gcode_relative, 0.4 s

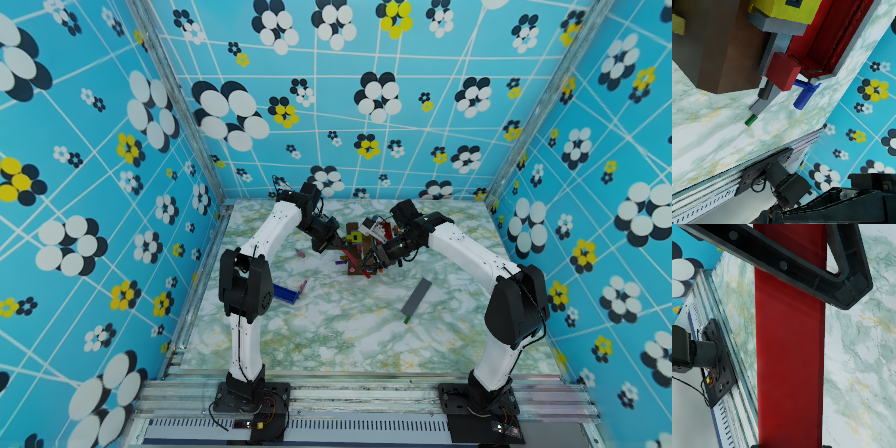R 300 -1 201, -16 80 -58, 59 -39 -71, 27. L 365 53 198, -13 -74 -66, 37 -65 66, 2. Camera -118 69 883, 64 1 -77, 1 -100 -1

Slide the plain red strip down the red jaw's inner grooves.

T1 G91 G1 X-0.5 Y-0.2 Z-0.4 A0.0 B0.0 C0.0 S22.4
T2 G91 G1 X-0.2 Y0.6 Z-0.3 A-0.2 B0.1 C0.0 S0.0
